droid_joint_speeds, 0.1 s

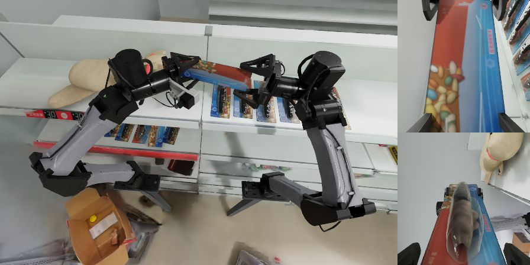R joints 13 58 81 -24 -67 89, 184 -93 499, 17 99 0, -2 0 -100, 91. L joints -43 61 81 -20 17 88, 220 36 497, 52 -86 0, -2 -1 -100, 61. Camera -195 4 842, 51 3 -86, 7 -100 1

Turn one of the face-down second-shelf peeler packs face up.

[0.14, 0.00, -0.01, 0.03, 0.14, 0.03, 0.00, -0.14, 0.01, 0.03, -0.04, -0.15, 0.00, 0.78]
